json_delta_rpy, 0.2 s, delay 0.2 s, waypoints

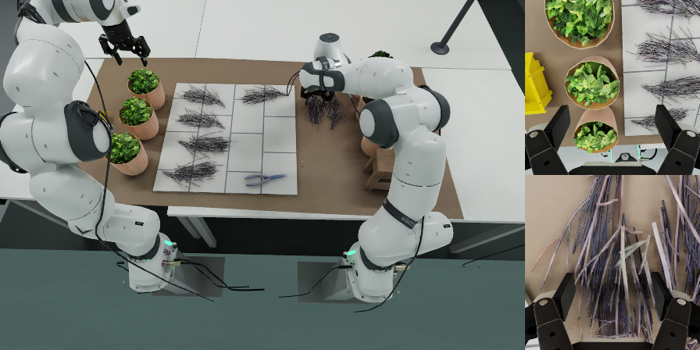R 652 -220 11, 0 0 -100, -14 -99 0, 72. L 541 461 310, -6 0 -100, -5 -100 1, 87. Camera -239 -29 1036, 45 2 -89, 5 -100 0

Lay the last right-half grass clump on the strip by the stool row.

{"right": {"position": {"x": 0.2, "y": 0.1, "z": 17.1}, "rotation": {"roll": 0.0, "pitch": 0.1, "yaw": 0.3}, "grip": 0.81}, "left": {"position": {"x": 0.0, "y": -0.1, "z": 0.0}}}
